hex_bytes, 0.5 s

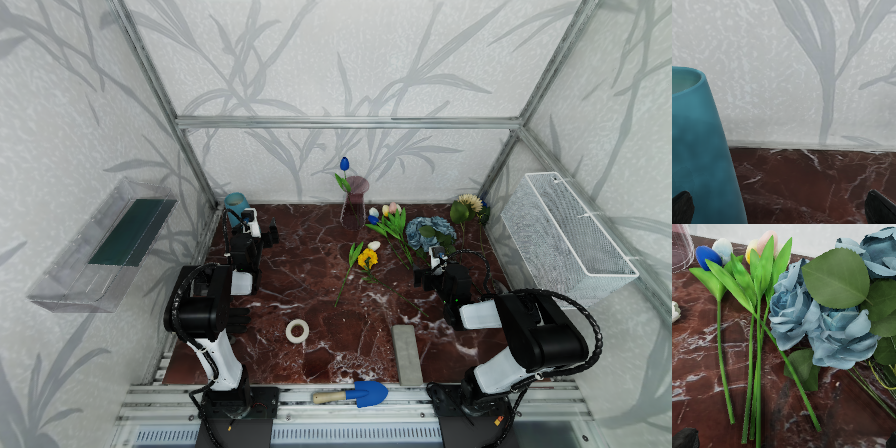R 319 802 489, -7 42 91, 98 -12 14, 94. L -255 708 599, -2 8 100, 100 -2 3, 92. Camera 882, 0 77 64, 100 0 0

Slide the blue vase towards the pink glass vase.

80080080080080080001A75A5F28338A874180905E
